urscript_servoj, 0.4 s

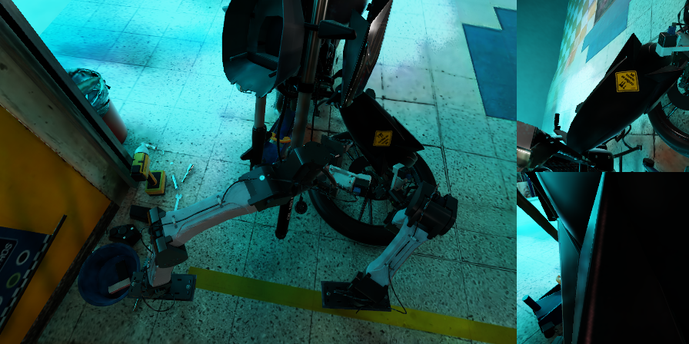R joints -34 131 42 88 -63 7, 421 -416 363, 87 48 -1, 48 -87 -13, 46. L joints -66 114 124 -30 -11 63, 270 -204 676, 56 -76 -33, -50 1 -87, 92. Camera -105 -13 1268, 49 3 -87, 5 -100 -1
servoj([-0.5993, 2.2887, 0.7366, 1.5369, -1.1064, 0.1153]) # right
rq_move(128) # right
servoj([-1.1440, 1.9826, 2.1669, -0.5312, -0.1983, 1.0925]) # left
rq_move(1) # left

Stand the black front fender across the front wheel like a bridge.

servoj([-0.5819, 2.3178, 0.7856, 1.5161, -1.0627, 0.0330]) # right
rq_move(129) # right
rq_move(0) # left
